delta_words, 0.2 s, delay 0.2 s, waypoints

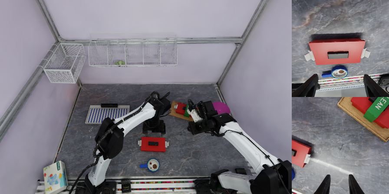R 262 747 391, -23 91 34, 94 11 33, 29. L 54 775 368, 7 99 -13, 100 -8 -6, 77. Camera 894, 1 77 64, 100 -1 0

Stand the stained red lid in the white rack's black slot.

R right 58 up 40 away 22 tipaway 14 ccw 16 tipright 1 open 1 L left 4 down 24 near 12 tipnear 3 ccw 1 tipleft 5 open 1
